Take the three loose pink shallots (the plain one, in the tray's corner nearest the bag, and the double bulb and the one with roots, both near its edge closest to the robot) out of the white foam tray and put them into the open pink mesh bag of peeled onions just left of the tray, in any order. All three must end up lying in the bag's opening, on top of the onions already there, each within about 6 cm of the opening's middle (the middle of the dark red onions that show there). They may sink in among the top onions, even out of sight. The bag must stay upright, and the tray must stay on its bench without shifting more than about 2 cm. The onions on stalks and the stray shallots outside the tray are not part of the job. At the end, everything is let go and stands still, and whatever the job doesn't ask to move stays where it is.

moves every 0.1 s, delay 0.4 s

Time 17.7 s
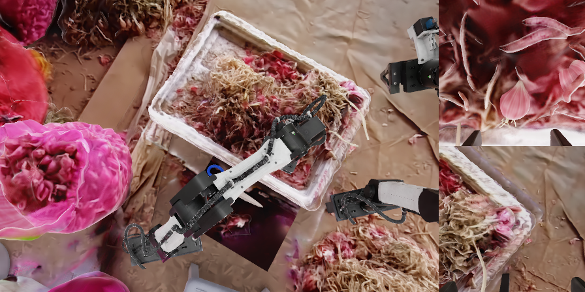C577 R612689340491589545598500521094 L545745299501600508592502461057

L497514498
L496510497
L494508496498500502495
L493508496498500502495
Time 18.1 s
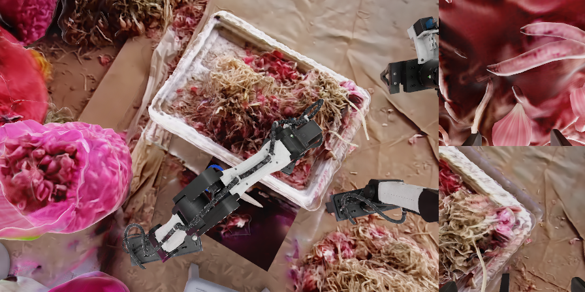C577 R612689340491589545598500521094 L546753299502600509592501461057

L493508495498500503491
L493506496498500502491
L496503498499500501491
L497501499499499501491
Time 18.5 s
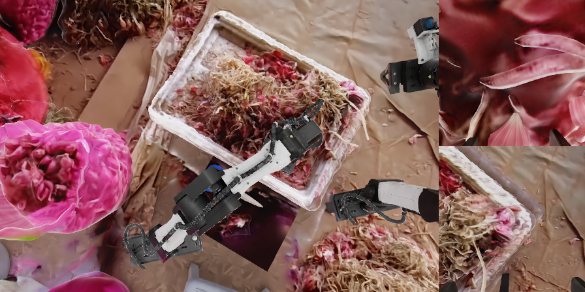C577 R612689340491589545598500521094 L547754300503599510592501461054

L499500500499499500491
L500499500499499500491
L501499500499499500491
L501499500500500499491
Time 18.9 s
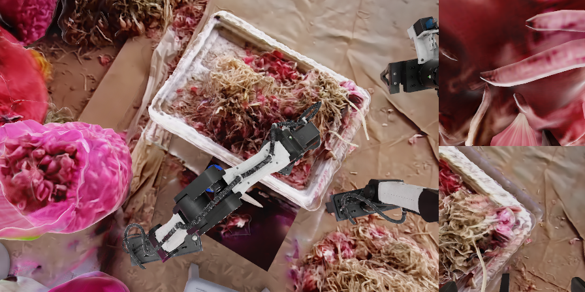C577 R612689340491589545598500521094 L545756299501600508592502460041

L502499500500500499495
L501499500500500499495
L501499500500500499495
L501499500500500499506
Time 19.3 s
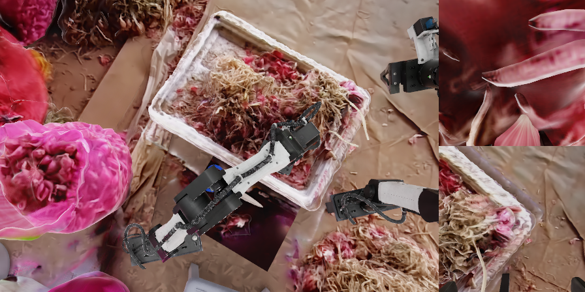C577 R612689340491589545598500521094 L545756299501600508592502460033

hold
hold
L500487498
L499474497
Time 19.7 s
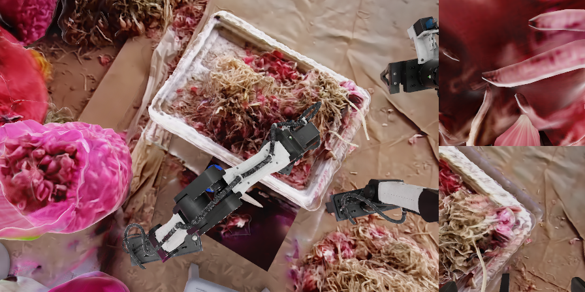C577 R612689340491589545598500521094 L545756299501600508592502460033

L496450497501498498500
L491427495502496496500
L472414491503488495500
L453410487502480493500
L433421485501471493500
L420435487500464493500
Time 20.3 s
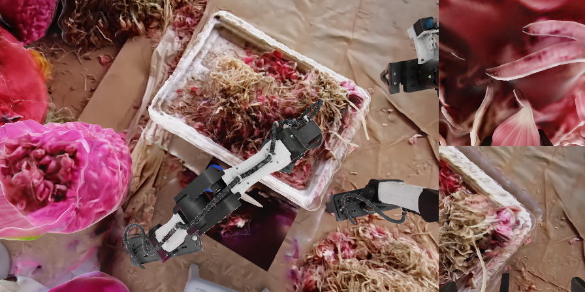C577 R612689340491589545598500521094 L546752299502600509592502460033

L412452485499461494500
L411462484498460494500
L413465487500459493500
L414466489502459492500
